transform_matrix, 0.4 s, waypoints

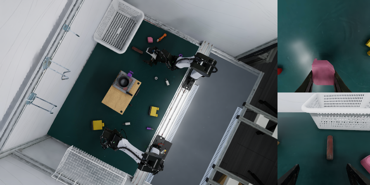R 388 -285 67, 88 12 -46, 9 -99 -7, 92. L 314 358 48, 11 24 -97, 90 -43 0, 39. Camera 286 43 1378, 2 -4 -100, -89 -46 0
right matrix: 0.466 0.095 0.880 0.388 -0.017 -0.993 0.116 -0.285 0.885 -0.069 -0.461 0.067; gripper: 0.092
left matrix: 0.420 0.901 0.111 0.314 0.869 -0.434 0.236 0.358 0.261 -0.002 -0.965 0.048; gripper: 0.039

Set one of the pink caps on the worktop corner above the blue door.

right matrix: 0.465 0.095 0.880 0.388 -0.017 -0.993 0.116 -0.285 0.885 -0.069 -0.461 0.067
left matrix: 0.795 0.590 0.139 0.307 0.569 -0.806 0.164 0.286 0.208 -0.051 -0.977 0.142; gripper: 0.000
